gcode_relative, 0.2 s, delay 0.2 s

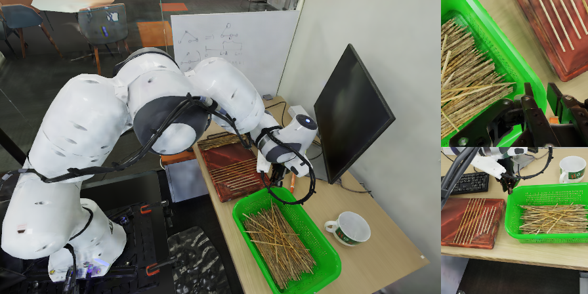R 647 52 138, -5 5 -100, 49 87 2, 24. Camera 249 -327 875, 25 62 -74, 95 -31 6

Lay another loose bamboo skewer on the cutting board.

G91 G1 X0.4 Y-26.0 Z-4.5 A0.2 B0.6 C-4.2 S23.9
